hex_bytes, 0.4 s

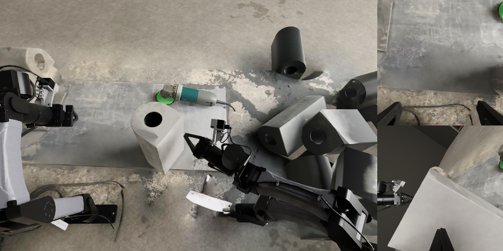R 3 629 324, -78 2 63, 34 86 38, 0. L -426 586 371, -1 89 46, 100 -1 3, 92. Camera 904, 1 86 51, 100 -1 0

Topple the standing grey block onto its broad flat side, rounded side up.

8037FE7FC7F58017FFFFF800800800800800800000
